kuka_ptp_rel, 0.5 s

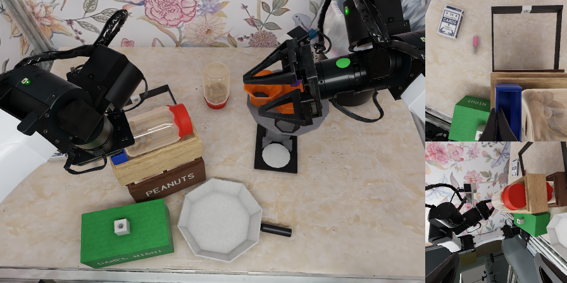R joints 15 96 99 -60 -65 37, 312 -60 332, -1 94 -35, 1 -35 -94, 88. L joints -29 85 90 -81 -20 -51, 278 212 233, 37 20 -91, 42 -91 -3, 3. Camera 3 -1 710, 51 3 -86, 3 -100 -2

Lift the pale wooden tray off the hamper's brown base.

R: GRIP(88.1)
L: PTP_REL {A1 7.49, A2 -2.48, A3 5.79, A4 -5.36, A5 2.12, A6 7.73}
L: GRIP(0.0)
